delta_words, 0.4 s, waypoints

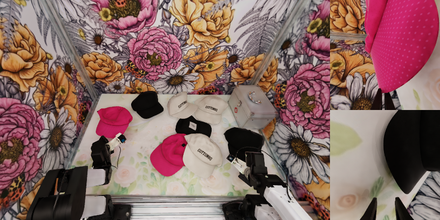R 426 759 241, 36 82 44, 58 -56 59, 27. L -331 692 386, -38 30 88, 25 94 -21, 5. Camera 795, 0 76 64, 100 0 0

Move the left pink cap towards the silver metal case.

R right 0 tipaway 0 open 1 L right 46 down 18 near 31 tipnear 6 ccw 10 tipright 4 close 5
